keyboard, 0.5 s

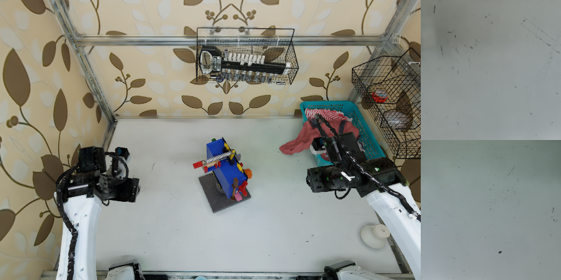R 311 653 373, -4 89 46, 99 -2 14, 44. L -274 680 364, 7 89 46, 99 0 -15, 78. Camera 893, -1 78 63, 100 2 0

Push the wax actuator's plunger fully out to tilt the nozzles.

R> d68 f18 s18 e4
